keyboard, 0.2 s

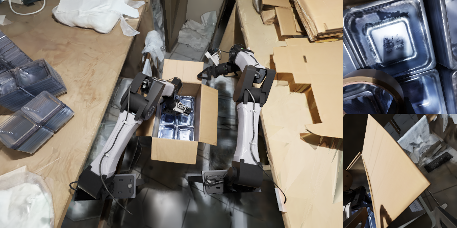R 193 663 543, -79 58 19, 53 51 67, 92. L 35 810 357, 22 97 -13, -38 -3 -92, 9. Camera 602, 2 92 40, 100 -2 0

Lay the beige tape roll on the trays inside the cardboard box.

L> f7 x9
